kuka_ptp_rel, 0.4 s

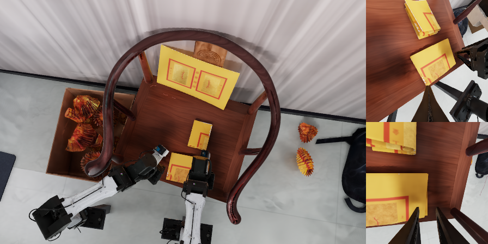R joints -1 73 39 -41 13 -1, 241 -272 63, 25 -23 -94, -7 -97 22, 34. L joints -49 92 57 -19 10 -24, 245 -94 101, 25 -55 -80, -52 -77 37, 0. Camera 175 -186 1374, 21 3 -98, 14 -99 0

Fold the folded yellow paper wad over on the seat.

R: PTP_REL {A1 -0.09, A2 0.23, A3 0.17, A4 -0.06, A5 -0.17, A6 0.15}
R: GRIP(33.6)
L: PTP_REL {A1 0.22, A2 3.50, A3 -2.14, A4 6.24, A5 1.68, A6 -0.20}
